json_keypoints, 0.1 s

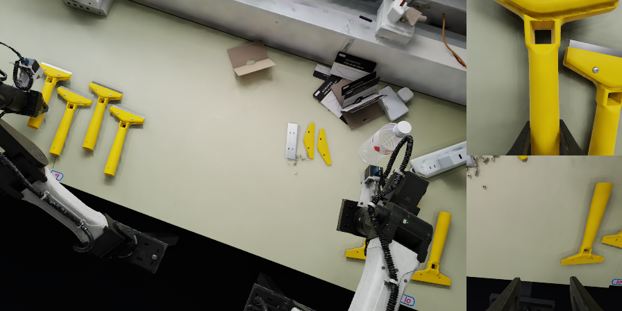R 276 -262 156, 12 1 -99, 18 -98 1, 49. L 241 616 35, 18 1 -98, 20 -98 3, 26. Camera 138 -24 932, 21 9 -97, 39 -92 0
{"right": {"points": [260.8, -263.6, 275.2, 269.6, -228.3, 155.7, 281.7, -296.6, 156.5]}, "left": {"points": [220.3, 615.3, 153.5, 246.0, 593.9, 36.0, 236.8, 638.7, 34.7]}}

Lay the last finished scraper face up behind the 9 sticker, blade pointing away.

{"right": {"points": [260.8, -263.6, 275.2, 269.5, -227.9, 155.7, 281.8, -297.0, 156.5]}, "left": {"points": [219.0, 617.4, 135.7, 244.1, 610.8, 18.1, 240.1, 630.4, 17.9]}}
